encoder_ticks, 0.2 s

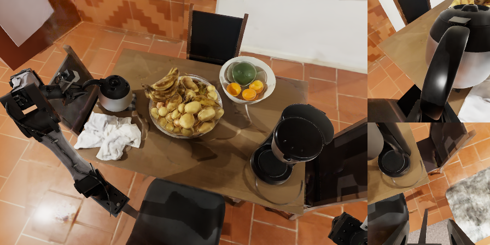R joints -13 77 100 -84 -6 -11, 278 -354 314, 48 1 -88, 0 -100 -1, 52. L joints 70 120 90 -64 59 103, 263 622 117, 79 -33 -52, -44 -89 -12, 26. Camera 21 -54 934, 38 26 -89, 57 -82 0
1899,2920,3183,1089,1982,1921,52,2847,3410,3075,1323,2724,3217,26

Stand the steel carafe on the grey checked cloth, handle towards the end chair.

1899,2920,3183,1089,1982,1921,52,2852,3435,3050,1325,2840,3221,0
